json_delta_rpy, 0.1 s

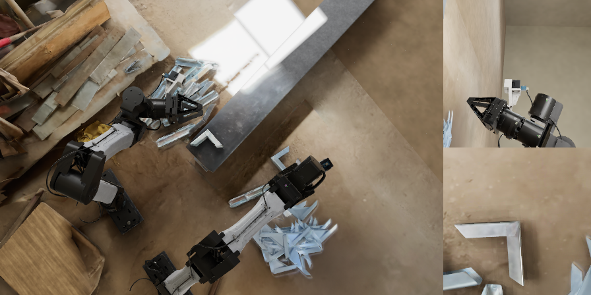R 526 -132 134, 45 -5 -89, -9 -100 1, 29. L 376 206 252, 80 -60 -1, 2 2 100, 49. Camera 242 -98 1319, 11 16 -98, 82 -58 0

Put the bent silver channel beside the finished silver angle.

{"done": true}
